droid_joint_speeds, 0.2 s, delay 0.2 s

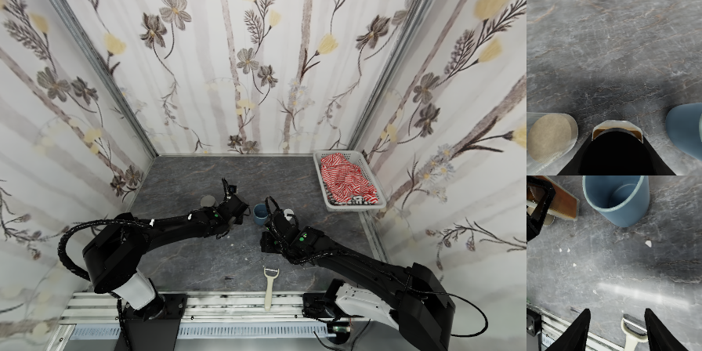R joints 48 69 41 -33 -1 48, 188 -89 100, 30 36 -88, 6 -93 -36, 55. L joints -46 100 58 -16 -27 -34, 337 61 81, 66 -3 -75, -9 -100 -3, 43. Camera -58 -59 804, 63 -1 -77, -1 -100 1

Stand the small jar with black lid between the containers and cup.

[0.56, 0.23, 0.21, -0.42, 0.01, 0.35, 0.42, 0.00, -0.03, 0.06, -0.04, 0.11, -0.06, 0.14]
